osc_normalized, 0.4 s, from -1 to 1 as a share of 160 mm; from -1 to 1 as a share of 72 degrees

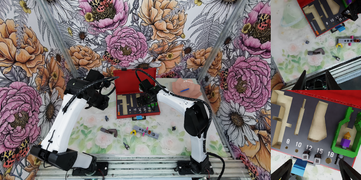R 392 -21 122, 34 20 -92, 37 -93 -6, 87. L 252 217 305, 32 -14 -94, -40 -91 0, 34. Camera -137 54 881, 65 -1 -76, -1 -100 1

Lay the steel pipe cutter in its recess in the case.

[-0.453, 0.441, 0.002, 0.086, -0.126, 0.237, -0.79, -0.002, -0.003, 0.001, 0.000, 0.000, 0.000, 0.27]
